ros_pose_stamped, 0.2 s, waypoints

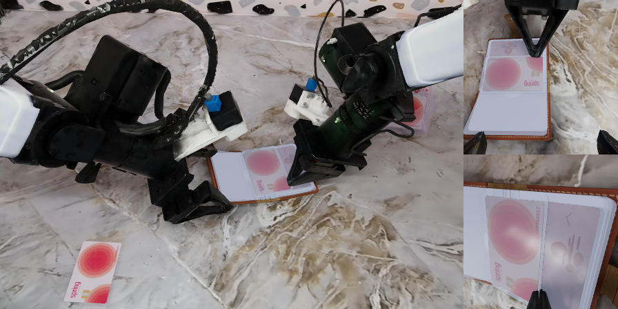R 282 -83 23, -2 50 -87, 31 -82 -48, 0. L 236 32 73, 25 -68 -69, -95 -30 -5, 89. Camera -120 -14 517, 67 4 -74, 5 -100 -1
right_pose: {position: {x: 0.2816, y: -0.0832, z: 0.0226}, orientation: {x: -0.954, y: -0.155, z: -0.030, w: 0.257}}
right_gripper: {position: 0.0000}
left_pose: {position: {x: 0.2360, y: 0.0319, z: 0.0730}, orientation: {x: 0.734, y: -0.553, z: 0.330, w: 0.216}}
left_gripper: {position: 0.0891}

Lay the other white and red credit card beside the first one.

right_pose: {position: {x: 0.2748, y: -0.0828, z: 0.0138}, orientation: {x: -0.956, y: -0.158, z: -0.023, w: 0.245}}
left_pose: {position: {x: 0.2412, y: 0.0280, z: 0.0839}, orientation: {x: 0.723, y: -0.555, z: 0.350, w: 0.218}}
left_gripper: {position: 0.0885}
